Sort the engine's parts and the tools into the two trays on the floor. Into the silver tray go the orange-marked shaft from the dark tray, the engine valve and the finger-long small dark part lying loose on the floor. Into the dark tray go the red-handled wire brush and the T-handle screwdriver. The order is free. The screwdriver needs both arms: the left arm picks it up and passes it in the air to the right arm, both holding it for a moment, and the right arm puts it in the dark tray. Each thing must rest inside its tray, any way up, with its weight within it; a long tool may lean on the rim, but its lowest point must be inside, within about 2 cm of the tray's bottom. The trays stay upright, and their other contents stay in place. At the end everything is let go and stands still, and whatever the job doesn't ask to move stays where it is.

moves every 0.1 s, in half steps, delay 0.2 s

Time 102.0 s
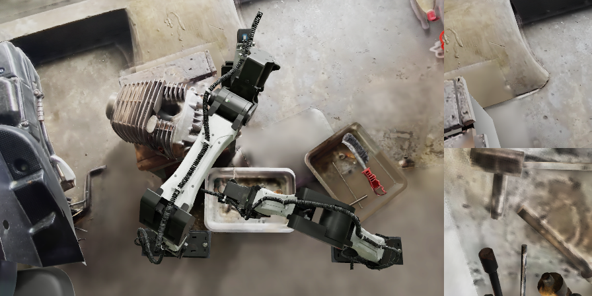C577 R521787263496600504508496600050 L510687351506565576600497495036

R534450489498500489500
R526460492499500491500
R518462496
R513462498
R511462500
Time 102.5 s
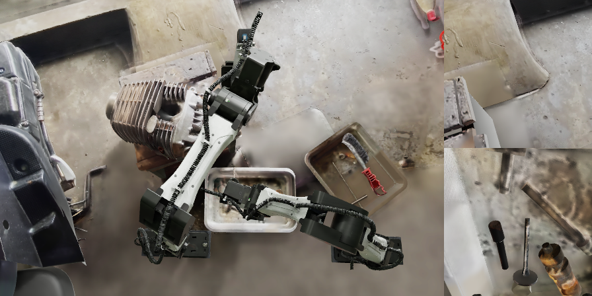C577 R524780261500600502507498600059 L510687351506565576600497495036

R508462501
R506468500
R506480500
R508494501
R510502502
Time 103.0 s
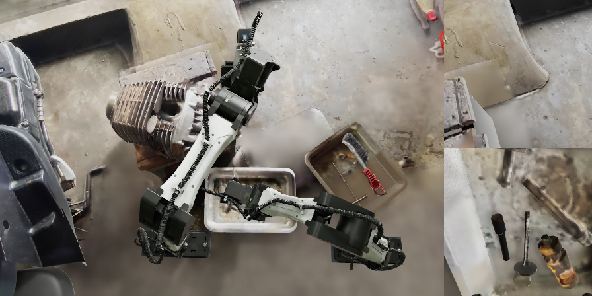C577 R524775261500600502507498600059 L510687351506565576600497495036

R506502502
hold
R497500503
R497500503
R497500503
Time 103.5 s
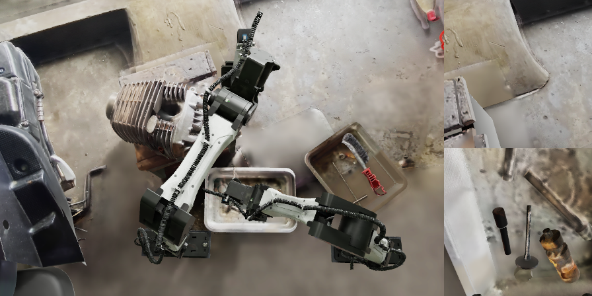C577 R526775260502600502508498600059 L510687351506565576600497495036

R497500503
R497500503
R497500503
R497500503
hold
